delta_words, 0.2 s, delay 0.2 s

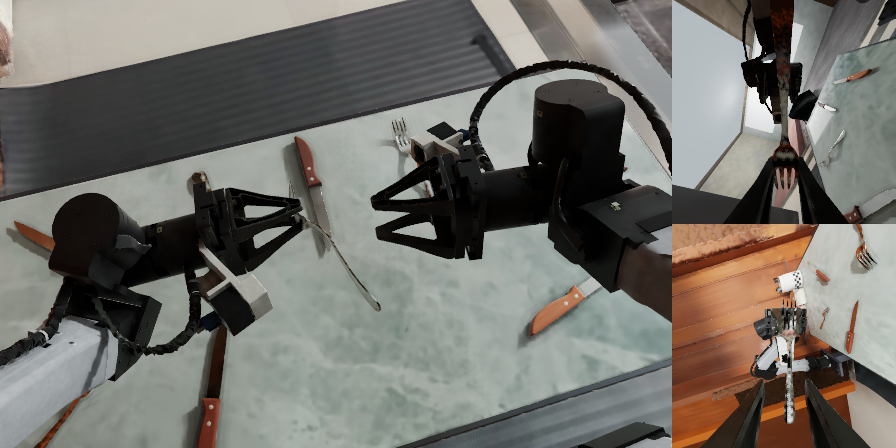R 49 442 231, -99 14 -9, 16 95 -25, 43. L -45 471 247, 96 -5 26, 12 96 -26, 25. Camera 701, 0 89 45, 100 0 0

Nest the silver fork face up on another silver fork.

R left 1 up 7 near 3 tipaway 2 ccw 1 tipleft 1 close 1 L right 2 up 16 away 3 tipaway 3 tipright 1 close 25
